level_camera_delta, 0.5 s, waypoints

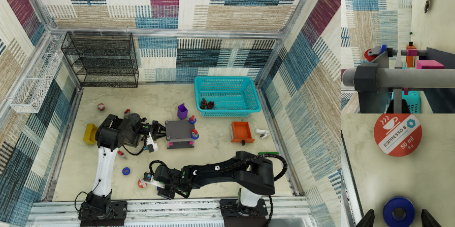R -27 960 257, -43 90 10, 23 0 97, 55. L 5 901 510, 99 0 -16, 1 100 1, 6. Camera 982, 1 82 57, 100 -1 0

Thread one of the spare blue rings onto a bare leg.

R496506502500499499501 L500500500500500500494
